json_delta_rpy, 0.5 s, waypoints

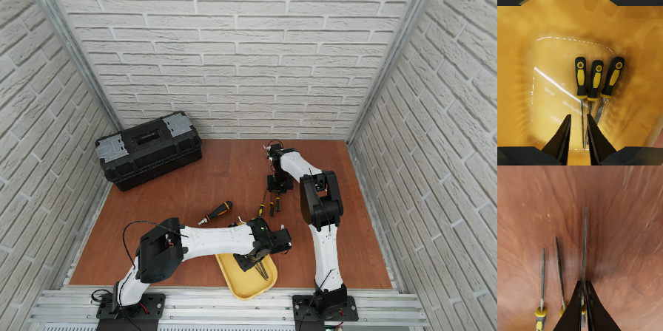R 422 -187 13, 0 0 -100, -1 -100 0, 6. L 146 -62 41, 14 12 -98, 61 -79 -1, 23. Camera -112 -55 888, 62 -1 -79, 1 -100 1

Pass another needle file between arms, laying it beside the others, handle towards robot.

{"right": {"position": {"x": -4.5, "y": -0.1, "z": 0.8}, "rotation": {"roll": 0.1, "pitch": 1.2, "yaw": 0.0}, "grip": 0.26}, "left": {"position": {"x": 0.7, "y": -0.7, "z": 0.0}, "rotation": {"roll": -0.1, "pitch": -0.2, "yaw": 0.0}, "grip": 0.24}}
